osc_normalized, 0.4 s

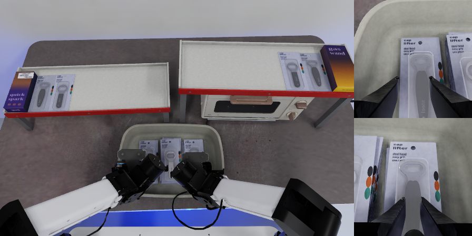R 283 -74 29, 67 1 -74, 2 -100 1, 18. L 284 105 69, 66 2 -75, 1 -100 -1, 36. Camera 1 -6 873, 48 -1 -88, -1 -100 0

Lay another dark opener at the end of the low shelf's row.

[0.024, -0.082, 0.259, -0.005, 0.002, 0.001, 1.00, 0.000, 0.000, 0.000, 0.000, 0.000, 0.000, 0.18]
